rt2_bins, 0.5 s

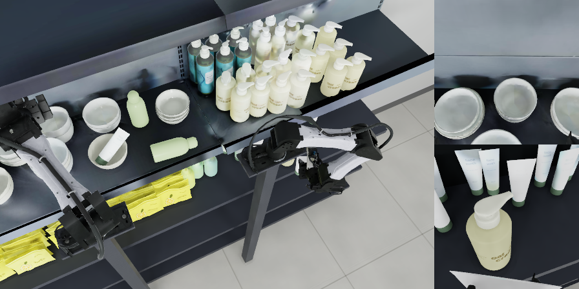R 67 -549 -317, 87 -26 -42, -30 -96 -1, 37. L 277 352 309, 84 -2 -54, -2 -100 2, 92. Camera -516 156 1116, 48 -23 -84, -43 -90 0

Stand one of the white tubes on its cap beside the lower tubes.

0 152 158 134 131 129 160 255 128 128 128 128 128 128 0
